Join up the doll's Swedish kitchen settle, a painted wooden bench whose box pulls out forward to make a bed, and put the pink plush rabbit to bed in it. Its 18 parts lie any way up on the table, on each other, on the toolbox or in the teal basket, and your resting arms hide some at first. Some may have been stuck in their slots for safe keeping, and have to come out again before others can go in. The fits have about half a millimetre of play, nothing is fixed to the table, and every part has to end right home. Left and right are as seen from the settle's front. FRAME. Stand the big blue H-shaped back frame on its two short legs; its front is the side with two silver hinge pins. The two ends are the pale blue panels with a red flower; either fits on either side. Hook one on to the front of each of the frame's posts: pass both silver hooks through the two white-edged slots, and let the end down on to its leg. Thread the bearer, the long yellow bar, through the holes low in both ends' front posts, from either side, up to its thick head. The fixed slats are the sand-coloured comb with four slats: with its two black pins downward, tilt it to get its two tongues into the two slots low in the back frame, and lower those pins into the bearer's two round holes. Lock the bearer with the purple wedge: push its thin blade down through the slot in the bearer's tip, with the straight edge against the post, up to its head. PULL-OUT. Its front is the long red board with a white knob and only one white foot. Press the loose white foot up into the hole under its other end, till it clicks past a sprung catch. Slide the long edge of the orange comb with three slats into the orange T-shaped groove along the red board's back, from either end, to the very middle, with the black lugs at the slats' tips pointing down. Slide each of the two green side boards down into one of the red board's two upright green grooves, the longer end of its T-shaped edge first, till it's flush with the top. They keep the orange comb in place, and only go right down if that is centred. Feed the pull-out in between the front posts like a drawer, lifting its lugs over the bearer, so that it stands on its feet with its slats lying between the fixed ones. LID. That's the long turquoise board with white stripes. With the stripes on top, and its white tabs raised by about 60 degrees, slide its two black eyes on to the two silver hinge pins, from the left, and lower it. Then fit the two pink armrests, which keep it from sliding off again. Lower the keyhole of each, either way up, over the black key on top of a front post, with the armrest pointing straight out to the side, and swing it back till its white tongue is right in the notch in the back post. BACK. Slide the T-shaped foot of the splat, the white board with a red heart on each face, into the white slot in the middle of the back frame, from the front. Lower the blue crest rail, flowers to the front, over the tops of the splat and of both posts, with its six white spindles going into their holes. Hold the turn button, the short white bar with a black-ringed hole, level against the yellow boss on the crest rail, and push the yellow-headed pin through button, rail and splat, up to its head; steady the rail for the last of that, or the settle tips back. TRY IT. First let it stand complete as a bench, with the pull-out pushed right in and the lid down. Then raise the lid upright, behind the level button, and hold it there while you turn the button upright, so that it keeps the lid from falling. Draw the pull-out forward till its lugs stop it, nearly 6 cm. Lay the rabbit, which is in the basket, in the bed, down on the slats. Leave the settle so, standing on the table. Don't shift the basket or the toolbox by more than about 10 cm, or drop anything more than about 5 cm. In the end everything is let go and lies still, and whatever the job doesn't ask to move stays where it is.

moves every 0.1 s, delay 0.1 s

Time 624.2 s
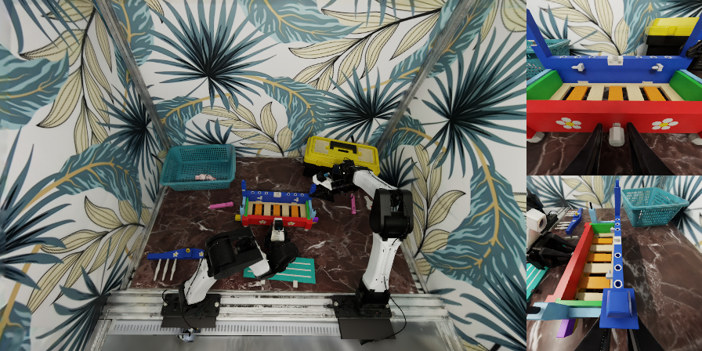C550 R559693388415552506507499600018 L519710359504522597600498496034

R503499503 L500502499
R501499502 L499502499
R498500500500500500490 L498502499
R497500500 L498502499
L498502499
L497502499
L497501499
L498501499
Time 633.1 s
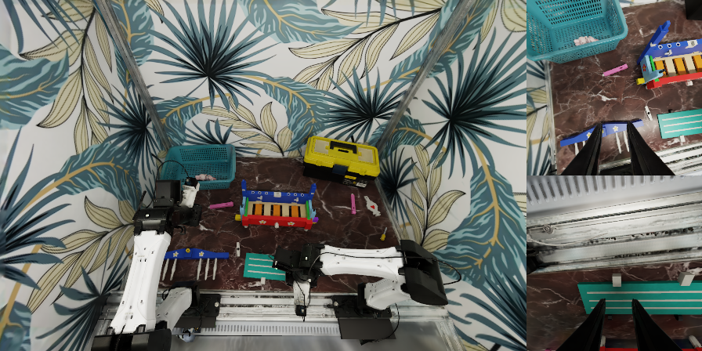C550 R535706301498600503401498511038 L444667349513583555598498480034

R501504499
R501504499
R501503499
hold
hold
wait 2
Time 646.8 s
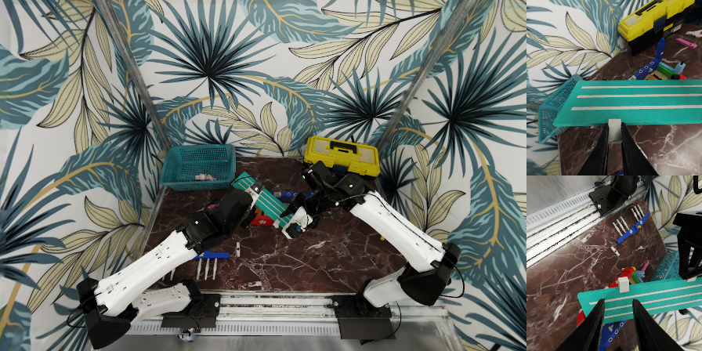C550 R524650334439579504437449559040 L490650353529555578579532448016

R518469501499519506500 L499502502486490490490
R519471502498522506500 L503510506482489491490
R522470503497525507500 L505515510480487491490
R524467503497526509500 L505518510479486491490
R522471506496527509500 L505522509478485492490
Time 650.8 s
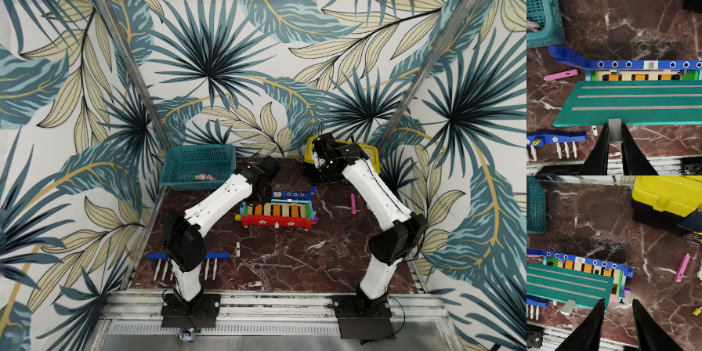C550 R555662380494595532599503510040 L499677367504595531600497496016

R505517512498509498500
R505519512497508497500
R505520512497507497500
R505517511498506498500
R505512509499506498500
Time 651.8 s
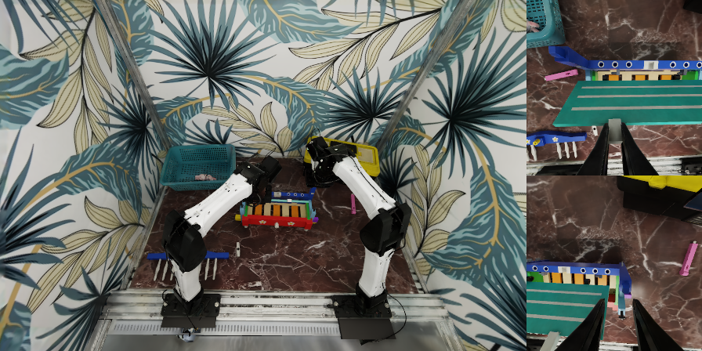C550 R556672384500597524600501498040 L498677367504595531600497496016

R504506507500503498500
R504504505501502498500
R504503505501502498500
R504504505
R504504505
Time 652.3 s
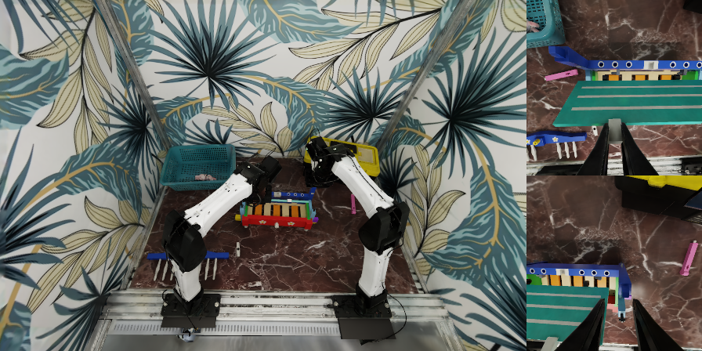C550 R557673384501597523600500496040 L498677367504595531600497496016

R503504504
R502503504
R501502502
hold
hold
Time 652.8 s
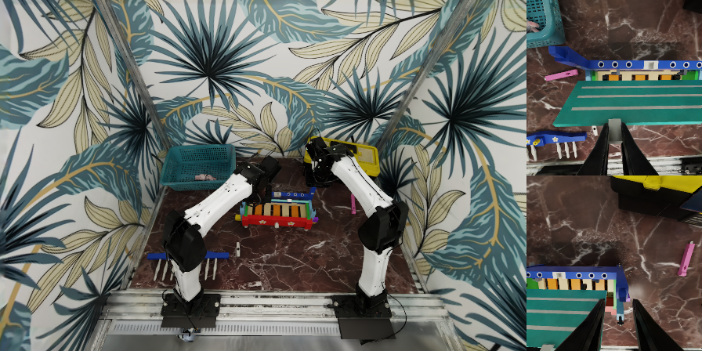C550 R557674385502597524600499495040 L498677367504595531600497496016

hold
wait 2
R501511502
R502519504500501500500
R502523505
R501514505
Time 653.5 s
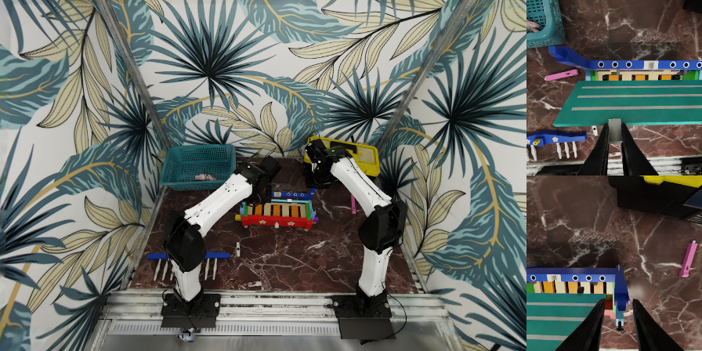C550 R558678386503597523600498494040 L498677367504595531600497496016

R499508507503500501500
R499507506503500501500
R500508504
R501508503
R501506504
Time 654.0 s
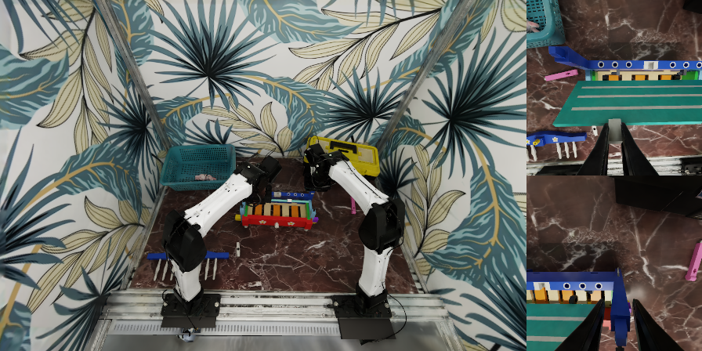C550 R558683387503597523600498493040 L499677367504595531600497496016

R500503503
R500503503
R500505502
R500505501
R500503500
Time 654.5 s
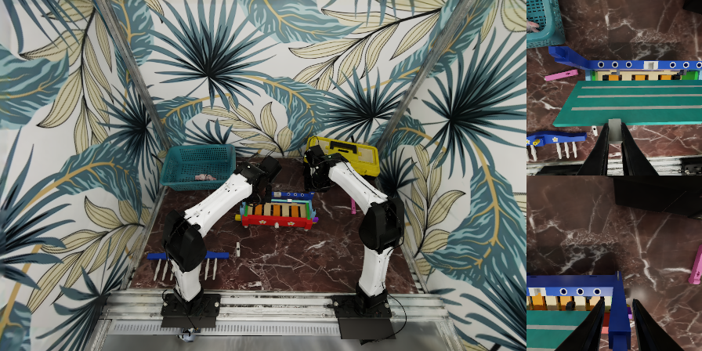C550 R559686388503597524600499493040 L499677367504595531600497496016

hold
hold
hold
hold
hold
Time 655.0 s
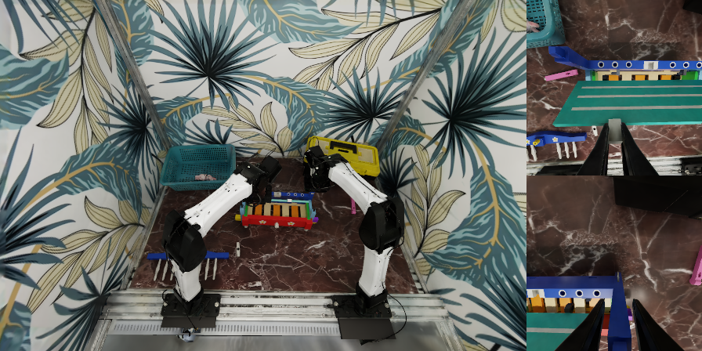C550 R559686388503597525600499493040 L499677367504595531600497496016

hold
hold
hold
R500499500500499500460
R500498500500499501460
R500499500500500501483
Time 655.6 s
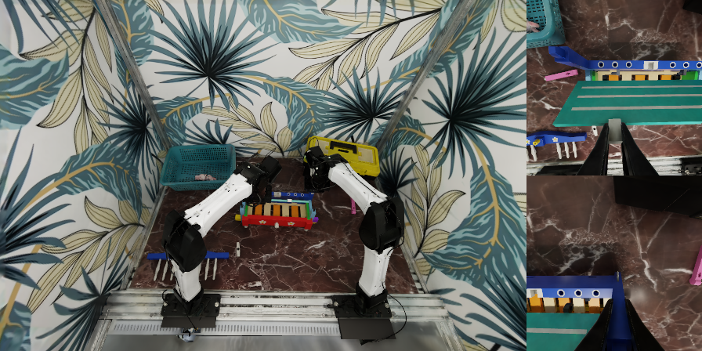C550 R559687388503597524600498493018 L499677367504595531600497496016

R500498500500500501483
R500498500500500501483
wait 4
L500503503
L501506505
L501507505500501501490
L500509506
L499512506
L499514507499501502490
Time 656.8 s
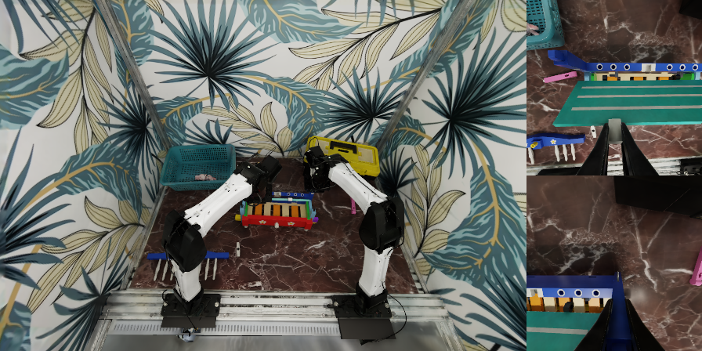C550 R559687388503597524600499494018 L499676368505594533600496496016

L499515506
L499516506499501503490
L499515505498501503490
L499514504498501503490
L498514503498501503490
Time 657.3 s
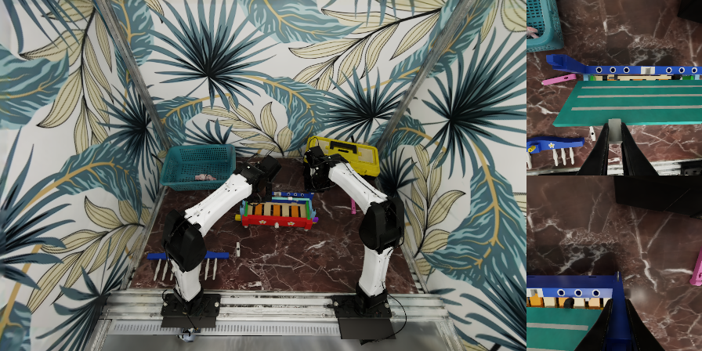C550 R559687388503597524600499494018 L499677370506594534600495496016

L498514503498501503490
L498514502498501503490
L498512503498501503490
L499511502498501503490
L499509502498501502490
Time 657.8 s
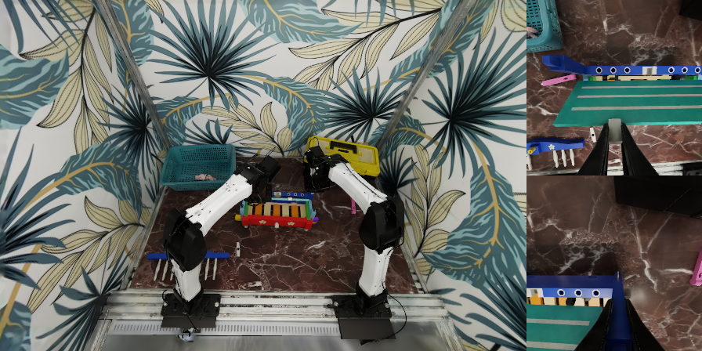C550 R559687388503597524600499494018 L499679370505594534600497495016

L499504501
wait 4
L503500499
L506500499
L506500499
L507500499
L507499500
L508499500
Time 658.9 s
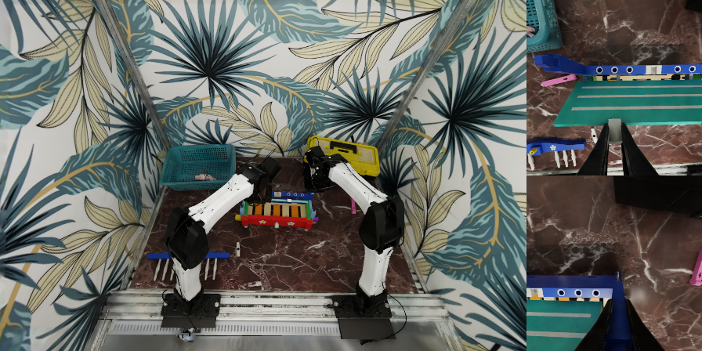C550 R559687388503597524600499494018 L499681371504595532600498494016

L509500500
L511500499
L511499499
L510500499
L508499499
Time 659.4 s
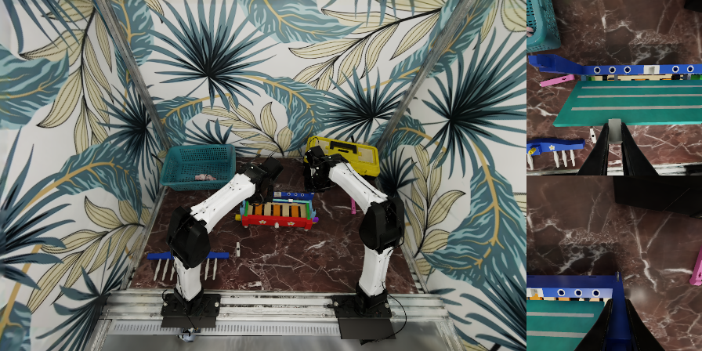C550 R559687388503597524600499493018 L500681371503595532600498494016

L507500500
L506499500
L506499500
L506500500
L506500500
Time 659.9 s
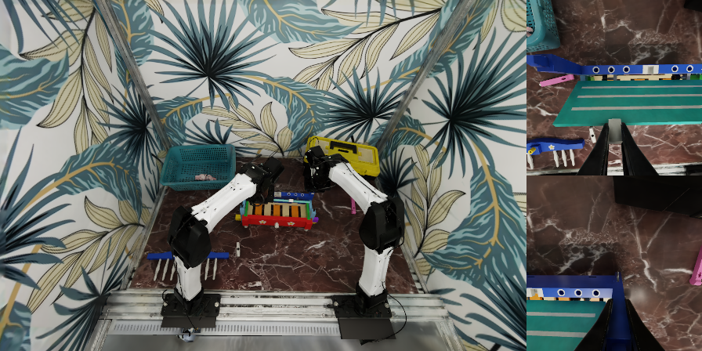C550 R559687388503597524600499493018 L501681371503595532600499494016

L504499500
L503499500
L503499501
L503499501
L503499501
L502499501
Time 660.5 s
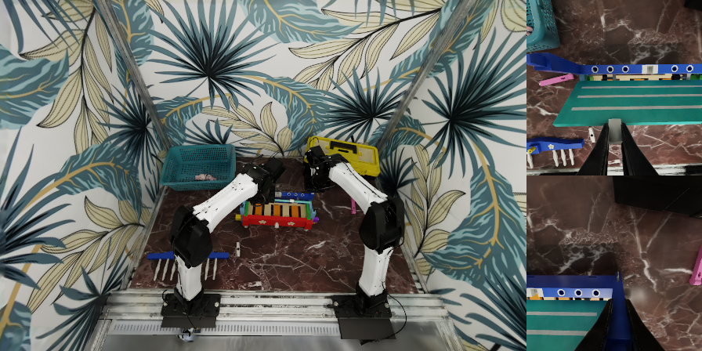C550 R559687388503597524600499493018 L502681370502595532600499495016

L502499501
L502499501
L502499501
L502499501
L502499501
L502499501
L502499501
L501499501
hold
L501499501
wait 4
R497501499 L503499500500501499490
R494501498500499501490 L505499499500501497490
R492501498500498502490 L507499499500502496490
R491502497499498503490 L509499498500503495490
R491502497499498502490 L509498498500502495490
R491502497499498502490 L509498499500502495490
R491503497499498502490 L508497500500502495490
R491503497499498502490 L507497501500502495490
R492503496499497502490 L507496501501501495490
R492503496499497502490 L507495502501501495490
R492504496499497502490 L507495502501501495490
R492504496498498502490 L507494503501501495490
R492505496498497501490 L507494503501501495490
R493505496498497501490 L507493503502501495490
R493505495498497501490 L507492504502501494490
R493505495498497501490 L507492504502501494490
R493506495498497501490 L507491505502501494490
R493506495498497501490 L507491505502501494490
R494506495498497501490 L507491505502501494490
R494506495497498501490 L507491505502501494490
R495505494497498500490 L507491505502501495490
R496505494497498500490 L506492504502502496490
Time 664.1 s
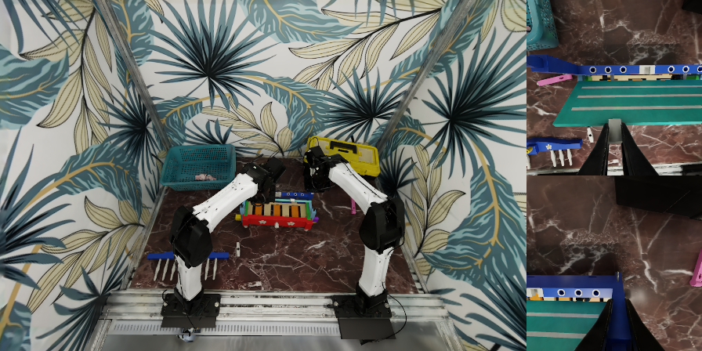C550 R559687389502597525600499494018 L502681370504595532600498495016

R497505495497498500490 L506492504503502496490
R498506495497498500490 L506492504503502497490
R498505495497499500490 L506493504503502497490
R498505496497499501490 L505493504503502497490
R498505496497499501490 L505493504503501497490
R498505497497499501490 L505493504503501497490
R498505497 L505493504503501497490
R498505497 L504493504502501497490
R498505497 L504493504503501497490
R498505497 L504494504503501497490
R498504497 L503494504503501498490
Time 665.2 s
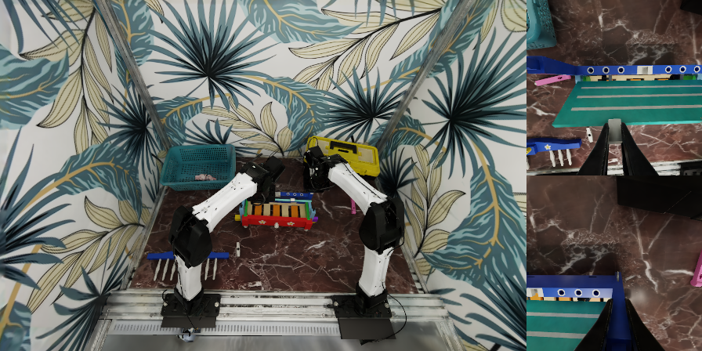C550 R558687388502597525600499494018 L502680371505595531600496495016

R498504497 L503494504503501498490
R498504497 L503494504503500498490
R498504497 L503494504503500498490
R499503498498499501490 L506496503503501498490
R500502499499500501490 L509497503502502498490
R501500500 L511499502502503498490
R502499501500501501490 L513500502502504498490
R502498502500502502490 L515501502502505498490
R499498502 L518501501502505497490
R496498501500501503490 L520501500501506496490
R494497501500500504490 L522500499501506495490
R491497500500499505490 L524500497501506495490
R489497500500499506490 L526500496500507494490
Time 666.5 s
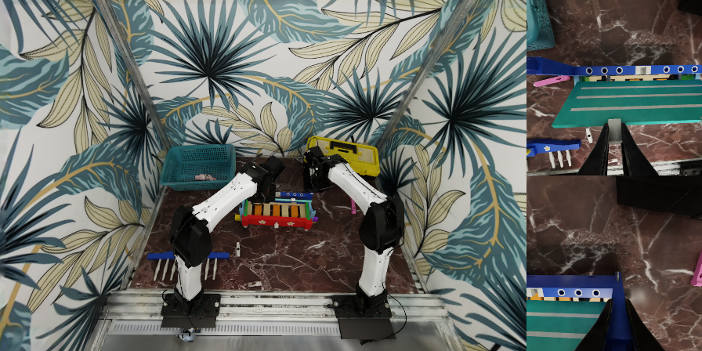C550 R558687388502597525600499494018 L503680371506595531600496494016

R488497500500499506490 L527500496500507494490
R488497500500499506490 L527500496500507494490
R488497500500499506490 L526500496500507494490
R488497500500499506490 L526500496500507494490
R488497500500499506490 L526500496500507494490
R488497500500499506490 L526500496500507494490
R488497500500499506490 L526500496500507494490
R488497500500499506490 L526500496500507494490
R488497500500499506490 L526500496500507494490
R488497500500499506490 L526500496500507494490
R488497500500499506490 L526500496500507494490
R495498502500500504490 L523501497500506495490
R501498503501501502490 L521501498501505495490
R505498504501501500490 L519501499501505495490
R508498504501502499490 L518501500501504496490
R508498504 L518501500501504496490
R508498504 L516502501501504497490
R508498504 L513502503502503497490
R508498504 L512502503502503498490
R508498504 L509503504503502498490
R508498504 L507503505503501499490
R508498504 L506504506503501499490
R508498504 L506504506503501499490
R507499504 L506504506503501499490
R506498503 L505504505503501500490
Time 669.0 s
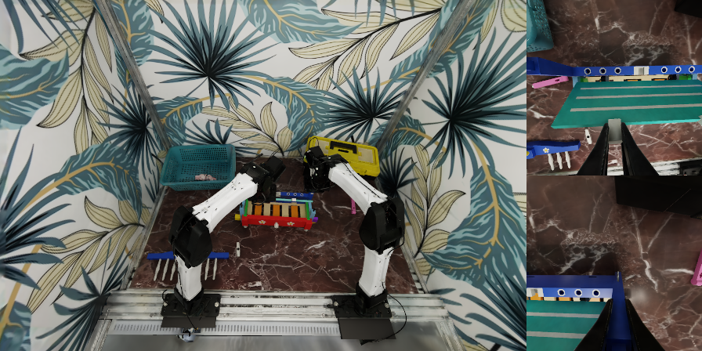C550 R559687388502597525600499493018 L504680371507594532600495493016

R505498503 L505504504
R504498503 L504504504
R503498503 L503503503
R502498502 L503503503
R502498502 L502503502
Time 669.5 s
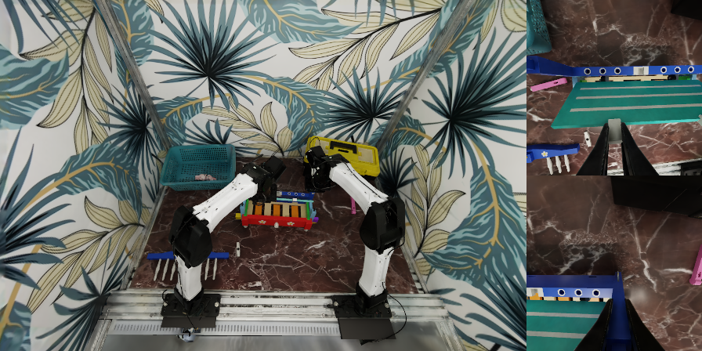C550 R560687389503597524600499492018 L505680372508594533599494492016

R501498502 L501502502
R500498502 L501502502
R500498502 L500502501
R500498502 L500502501
R500498502 L500502501
R500499502 L500502501
R500498501 L500502501
R500499501 L500502501
L500502501
L500502501
L501507495508499500490
L502512489516500499490
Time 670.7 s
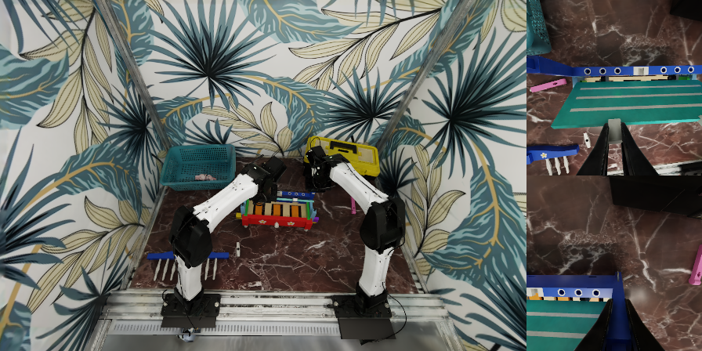C550 R560687389503597525600499492018 L505681372508593535599494491016

L502515486522500499490
L502516487523500499490
L502517488522500499490
L502518489523500499490
L502519491523500499490
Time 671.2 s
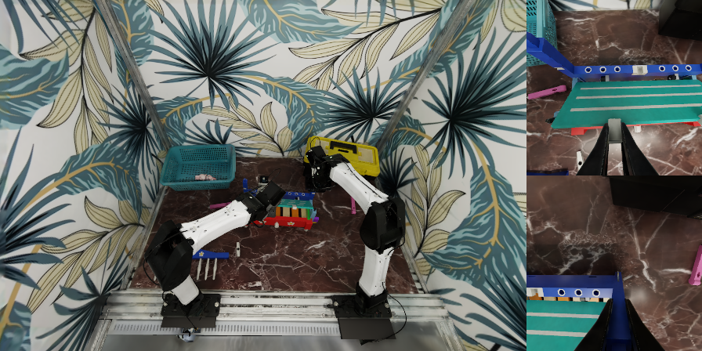C550 R560687389503597525600499492018 L505686366510579561599495490016

L502520491523500499490
L502520493523500499490
L502521494523500499490
L502520496522500499490
L502518497520500499490
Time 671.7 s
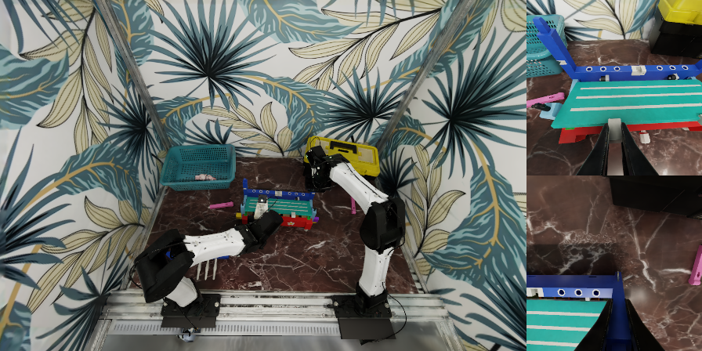C550 R560686389503597525600499492018 L504694363512554583599496488016

L504515499516500500490
L504513501514500500490
L504512501512500500490
L503509501509500500490
L503507501507501500490
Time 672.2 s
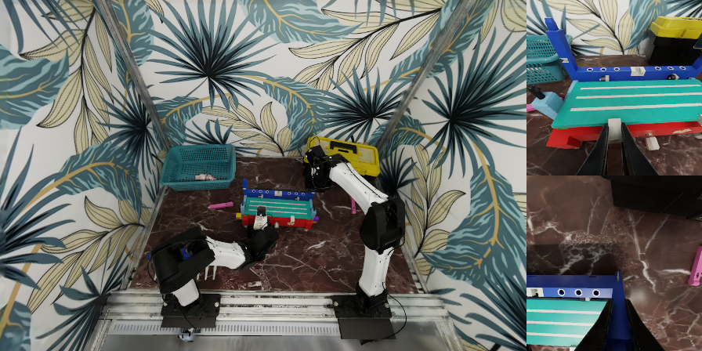C550 R560686389503597525600499492018 L504699362512535593599496488016

L503507501506501501490
L503507501506501501490
L503507501506500500490
L503507501506501500490
L503507501506501500490
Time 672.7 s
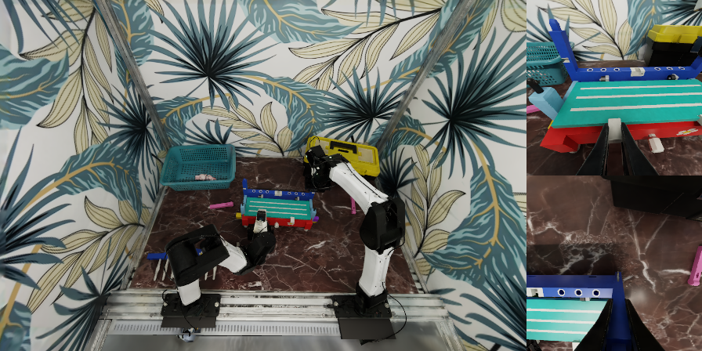C550 R560686389503597525600499492018 L504702362513527595599497488016

L503505501504501501490
L503505501
L503505501
L503505501
L503506500
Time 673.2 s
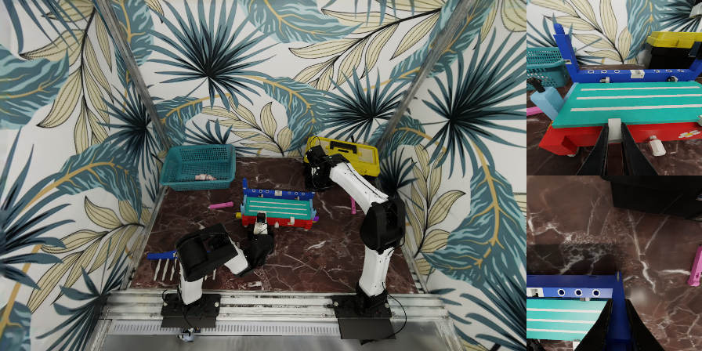C550 R560686389503597526600499492018 L504702362512522597599497488016

L503507500
L503507500
L503506500
L503506500
L503505500
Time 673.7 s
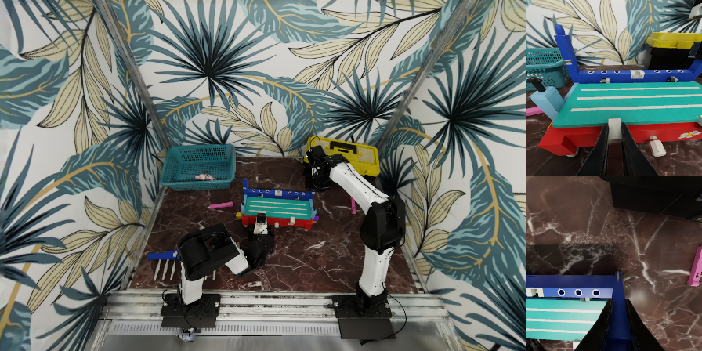C550 R560686389503597526600499492018 L504702362512521597599497488016

L502505500
R502499501500501499490 L498505500499500502490
R504499502501501499490 L494505501499498502490
R506498503502501498490 L491505501499497503490
R506498504 L490505501499497503490
R506498503 L491505501499497503490
R506498503 L491505501499497503490
R506498502 L491505501499497503490
R506499502 L491505501499497503490
R504499501501501499490 L493503500499498502490
R501499500500500499490 L496502500500499501490
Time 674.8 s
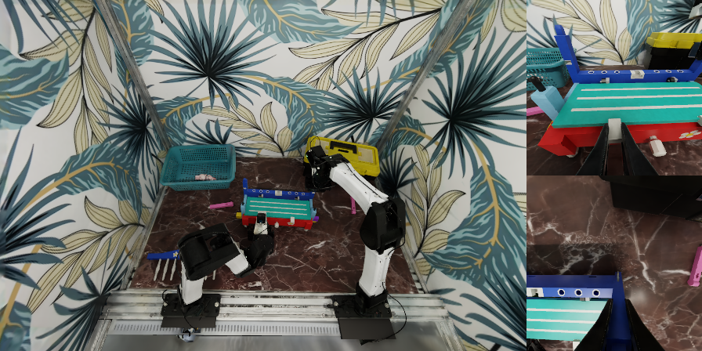C550 R560686389503597526600499492018 L504702362512521597599497488016

R498499499500499500490 L499500500500500500490
R497499498 L501500500
R497499499 L500500500
R497499499
R497499499
R497499499
R498499499
R498499499
R498499499
R498499499
R498499499
R498499500
R498500500
R498500500
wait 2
L501500500500500500518
L501500500500500500518
L500501499499500501514
